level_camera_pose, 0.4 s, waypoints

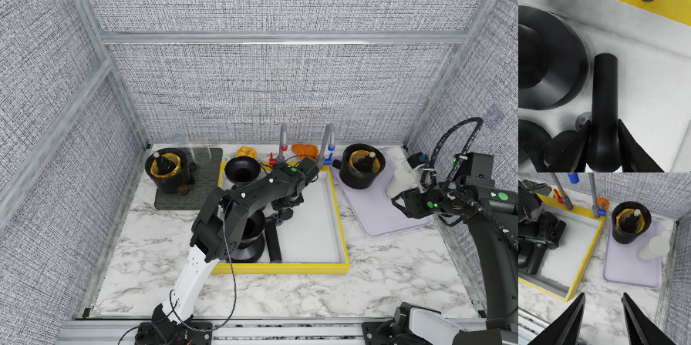R 381 603 414, -23 77 60, 94 1 35, 50. L 78 798 530, -7 93 36, 96 -3 27, 35. Camera 862, 0 77 64, 100 0 0
R595651353477577560594501535050 L520699383493593536596497527035

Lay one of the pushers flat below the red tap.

L517699385486590541596501529000
